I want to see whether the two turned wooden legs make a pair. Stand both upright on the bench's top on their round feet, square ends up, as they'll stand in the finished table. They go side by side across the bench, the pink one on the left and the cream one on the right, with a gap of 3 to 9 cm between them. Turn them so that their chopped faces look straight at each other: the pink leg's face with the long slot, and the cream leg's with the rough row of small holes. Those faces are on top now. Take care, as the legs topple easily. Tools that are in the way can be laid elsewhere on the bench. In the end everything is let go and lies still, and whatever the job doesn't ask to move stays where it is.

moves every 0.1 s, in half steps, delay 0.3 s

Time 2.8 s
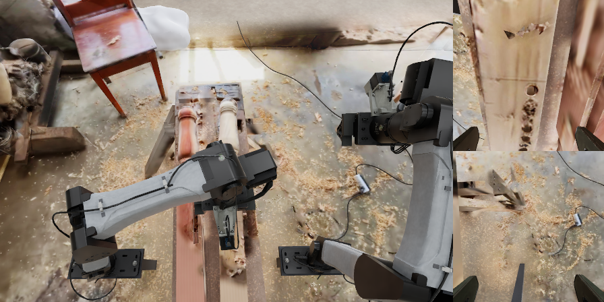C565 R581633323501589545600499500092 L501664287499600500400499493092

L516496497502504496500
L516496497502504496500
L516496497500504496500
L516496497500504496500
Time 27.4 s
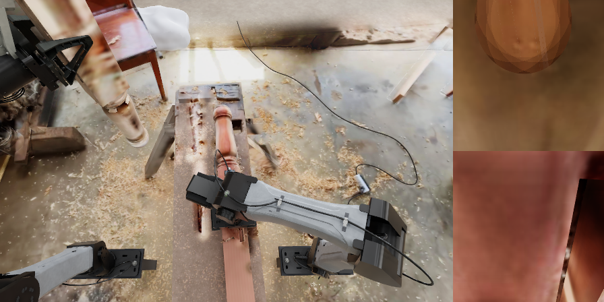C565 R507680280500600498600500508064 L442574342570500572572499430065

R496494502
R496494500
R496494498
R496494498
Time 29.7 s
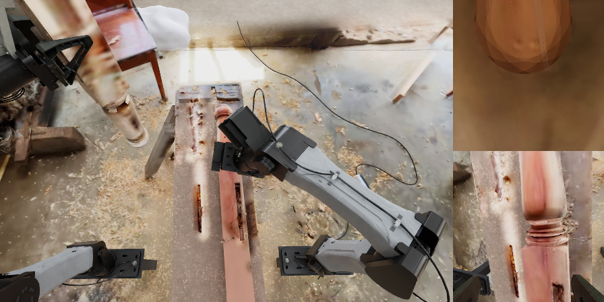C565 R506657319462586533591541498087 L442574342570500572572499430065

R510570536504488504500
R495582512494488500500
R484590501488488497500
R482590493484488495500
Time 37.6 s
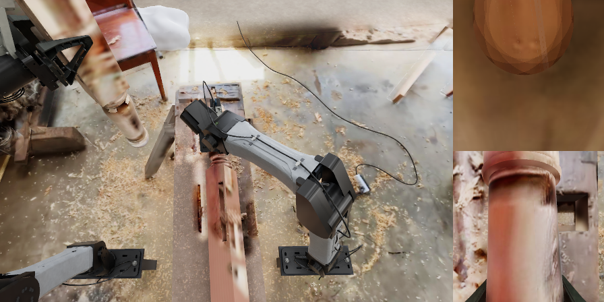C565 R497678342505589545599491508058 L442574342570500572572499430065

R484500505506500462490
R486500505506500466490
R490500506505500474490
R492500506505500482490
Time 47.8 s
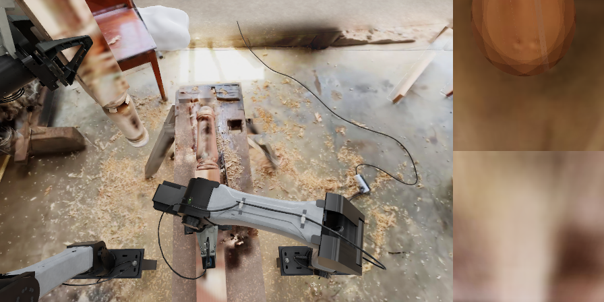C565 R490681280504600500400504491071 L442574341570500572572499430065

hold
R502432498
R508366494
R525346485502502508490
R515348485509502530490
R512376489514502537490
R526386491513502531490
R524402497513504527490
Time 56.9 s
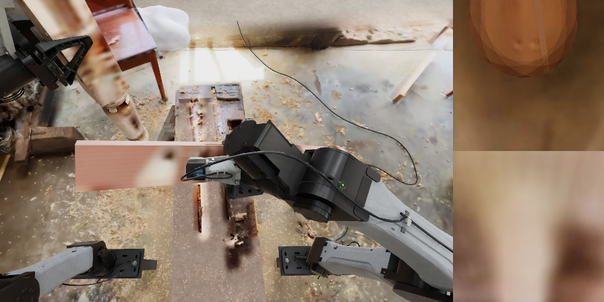C565 R502621307452570553514446583070 L442574341570500572572499430064

R636266580558594585490 L508502500500502500490
R653270567558594585490 L518500497500506500490
R667274554560596583490 L524498495500508500490
R676282540560596585490 L540498490500512500490
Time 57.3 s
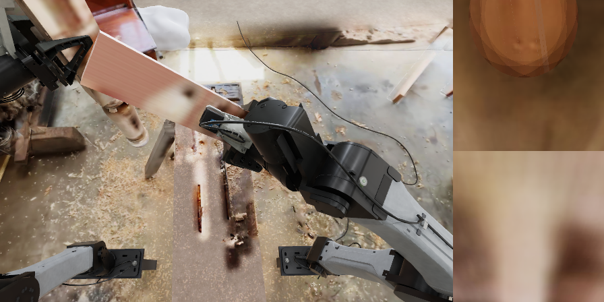C565 R509607321461550577554445563070 L442574341570500572572499430064

R683290524560596585490 L551496488502518500490
R687302507560596585490 L561496487502522500490
R690312493560596587490 L567496487502524500490
R679328482558588581490 L577496486502526500490
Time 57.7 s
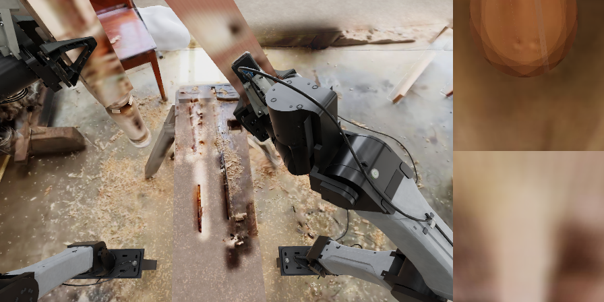C565 R522593332483530594584455529070 L446574340573500568568499427064

R667346472556580578490 L585496486502528500490
R639370466547564564490 L588496490502530500490
R610390463540550552490 L586496494502528500490
R584406464534534540490 L586496494500528500490
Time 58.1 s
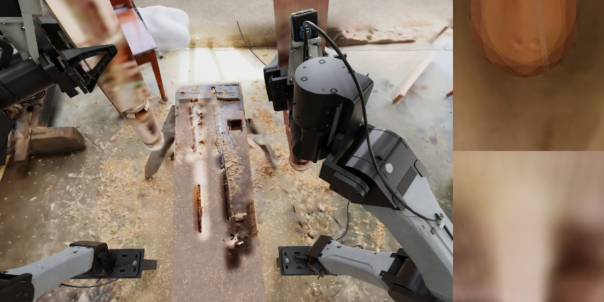C565 R539581336513512598597478490070 L457573335582499557557500418064

R567414469529526531490 L586496492500530500490
R557418471529520527490 L588492488502530500490
R555418471529518527490 L587492486504530500490
R555420471527518525490 L589490482504530500490
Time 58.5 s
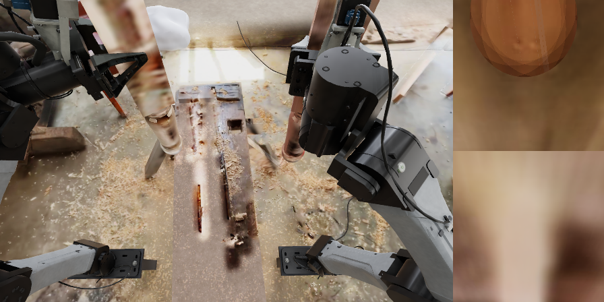C565 R546577335526508596596489475070 L471573332590500544544499410064

R555424471525518523490 L589490480504532500490
R555426471525518523490 L585490478504530500490
R555426471525518523490 L581492478504530500490
R555426471525518523490 L571494481504526500490
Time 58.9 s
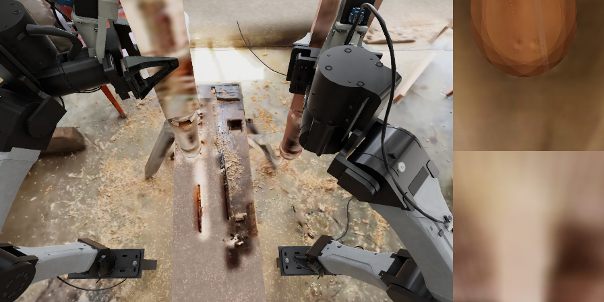C565 R546576335526507596596491475070 L485573329596500529529499404064

R555426471525518523490 L563496481504524498490
R555426471525518523490 L551496484504520498490
R551430470523516521490 L545494484504516498490
R541440472519512517490 L533492486504512500490
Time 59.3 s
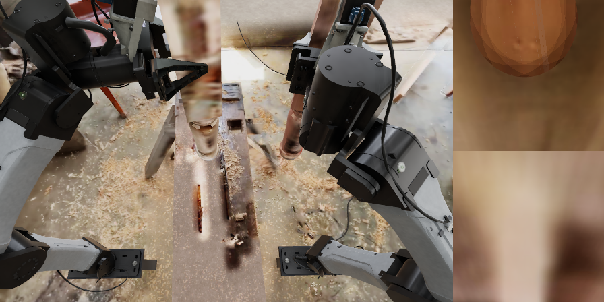C565 R546576335526506596596492474070 L496573326599500516516499401064

R527460479513506511490 L528490489504510498490
R513478487506500508490 L518490491504508498490
R504486492504496504490 L514492493504506500490
R500484494504494504490 L514492495502506500490
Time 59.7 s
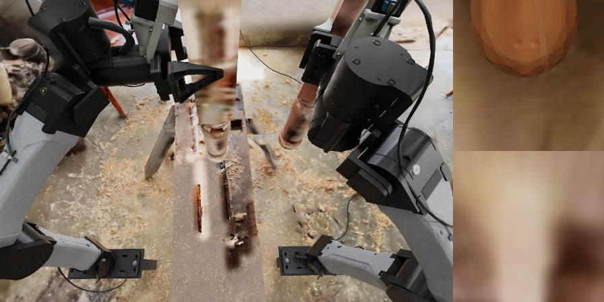C565 R552569332535501594594501465070 L501574325599500510510500401064

R498484494504494506490 L514494495
R498484494504492506490 L512496495
R498484494504492506490 L512500495
R494494500502492504490 L514504497
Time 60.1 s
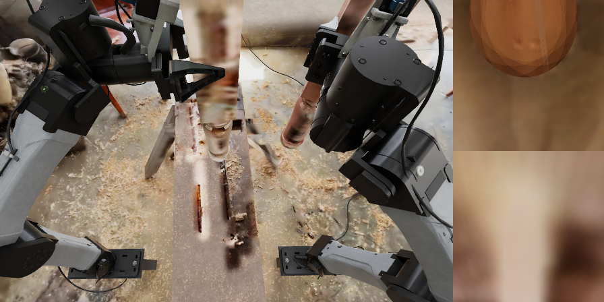C565 R553569332536501593593501464070 L501573325600499510510500400064

R490500504500492500490 L514510499498504502490
R484508509498492498490 L514514501
R480514511496492496490 L516518501496504504490
R482514511496492496490 L516518501496504504490
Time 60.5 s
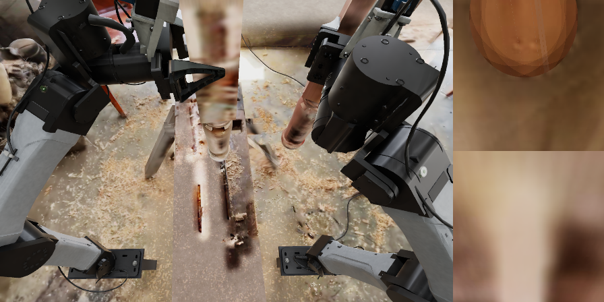C565 R553568332536501593593501464070 L501573325600499509509500400064

R482514511496492496490 L516518501496504504490
R480514511496492496490 L516516501
R480514511496492496490 L516516501
R482514511496492496490 L516516501
R480514511496492496490 L516516501
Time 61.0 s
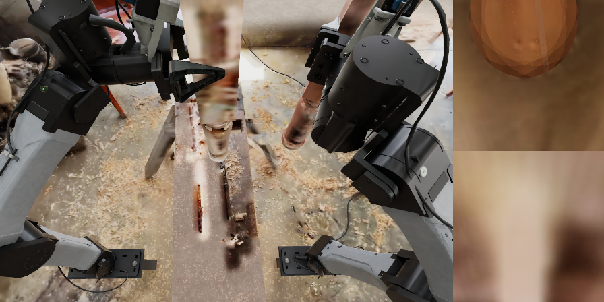C565 R553569332536501593593501464070 L501573325600499509509500400064

R480512511496492498490 L516516501
R482512511496492498490 L516516501
R482512511498492498490 L514514501
R480508511498492500490 L510510502
R480508511498492500490 L504504502
R480508511498492498490
R482508511498492500490 L498494496
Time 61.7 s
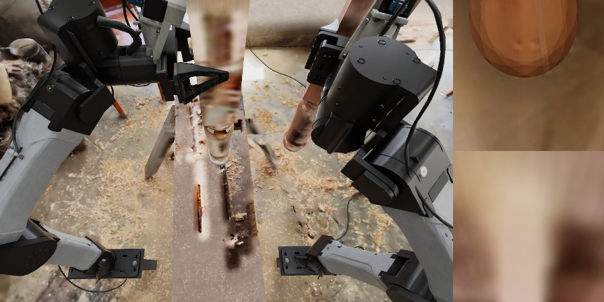C565 R553569332536502593593500464070 L503576325600501508508498400064

R482508511498492500490 L498492496
R480508511500492500490 L498492496
R480506511500492500490 L498492494
R480508511498492500490 L498492494
R480510511498492498490 L498492496
R482510511498492498490 L498492496
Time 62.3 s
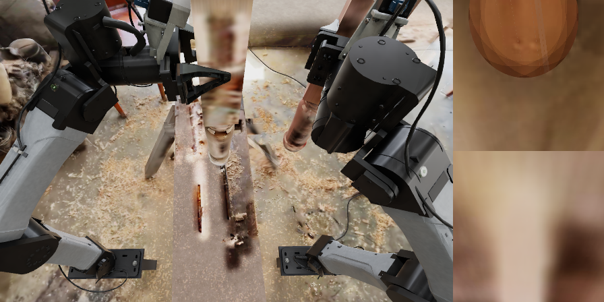C565 R553569332536502593593500464070 L503576325600502508508498400064

R480510511498492498490 L498492496
R482510511498492498490 L498492494
R482510511498492498490 L498496496
R480510511498492498490 L500500498
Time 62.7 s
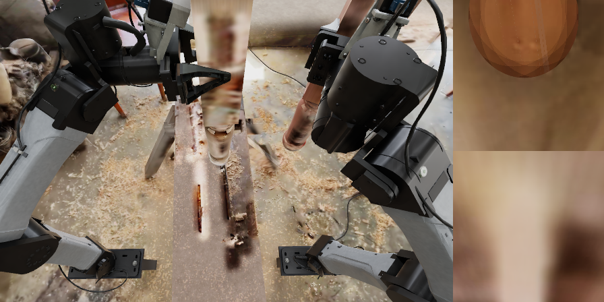C565 R553569332536502593593500464070 L503576325600502508508498400064

R480510511498492498490 L506510502
R480510511498492498490 L510520506
R482510511498492498490 L517536511
R482508511498492498490 L523556517
R482510511498492498490 L525568521492498502490
R482508511498492498490 L525568523492498502490
R480510511498492498490 L523564523492498502490
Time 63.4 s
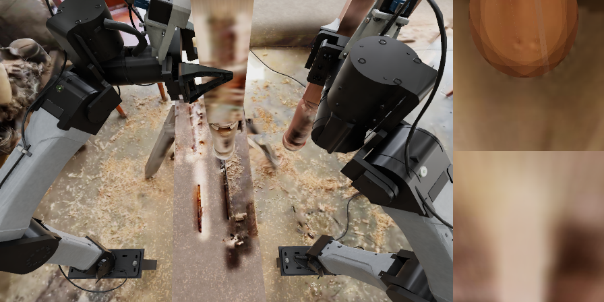C565 R553569332536502593593500464070 L505577326600499507507502400064

R482510511498492498490 L521560523492496502490
R482510511498492498490 L519556521494496502490
R482510511498492498490 L519556521492496504490
R482510511498492498490 L515550521492496504490
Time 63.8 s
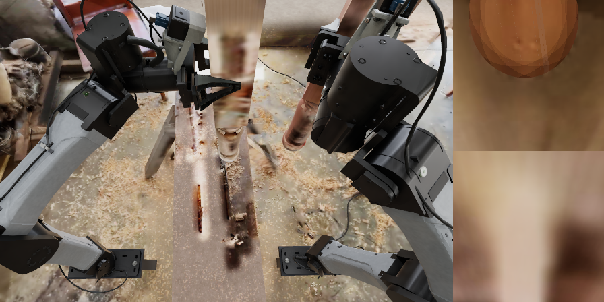C565 R553569332536502593593500464070 L508585328600498505505502400064

R482510511498492498490 L513548521492494504490
R484510511498494498490 L511544520492494504490
R486510509 L509540516492494504490
R490508506 L509536514494496502490
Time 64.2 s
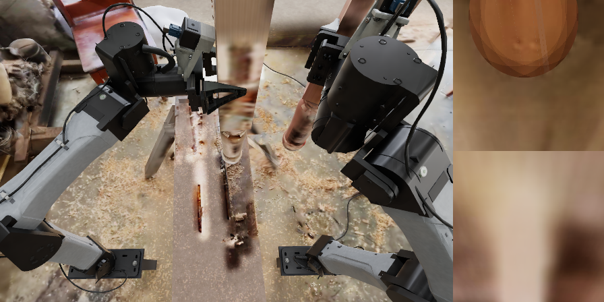C565 R553569332536502593593500464070 L511591330600500505505500400064

R492508506 L507536512494496502490
R494506504 L507538512494496504490
R494506504 L507538512492496504490
R494506504 L507538514492496504490
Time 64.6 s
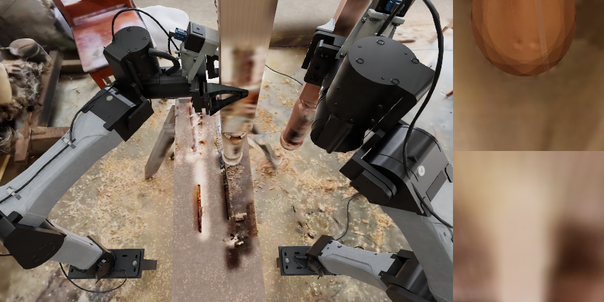C565 R552569333533502594594500467070 L512593331600500505505499400064

R494506504 L507540514492496506490
R494506504 L507538512492496506490
R494506504 L507538512492496506490
R496506504 L507538512492496506490
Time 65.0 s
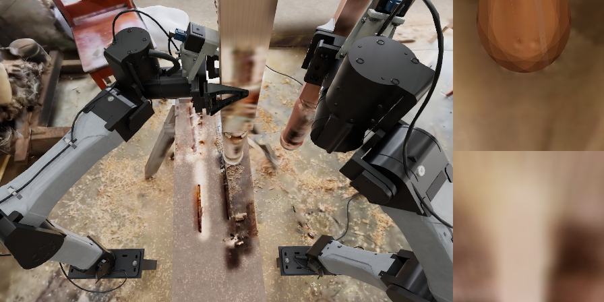C565 R552569333533502594594500467070 L512593331600499505505499400064

R496504502 L507538512492496506490
L507538512492496506490
L507538512492496506490
L507538512492496506490
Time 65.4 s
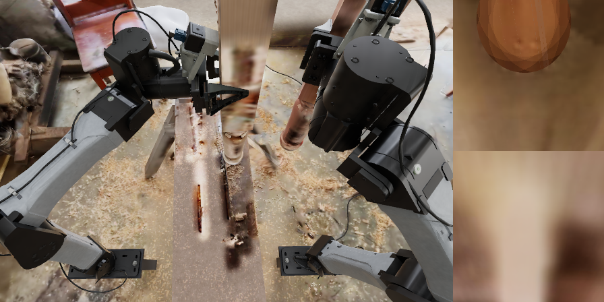C565 R551570333533502594594499467070 L512593331600499505505499400064

L507536512494496506490
L505536512494496506490
L503536514494496506490
L503536514494496506490
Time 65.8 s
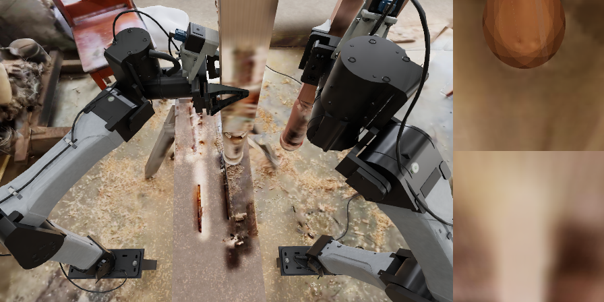C565 R551570333533502594594499467070 L512593331600499505505499400064

L503536514494496506490
L503534514494496506490
L503536514494496506490
L503536514494496506490
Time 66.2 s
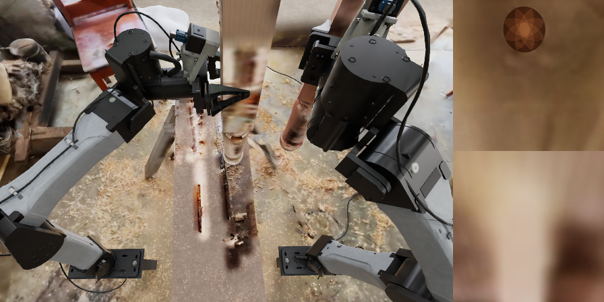C565 R551570333533502594594499467070 L512593330600499505505499400064

L503536514494496506490
L503536514494496508490
L503536514494496508490
L501534514494496508490
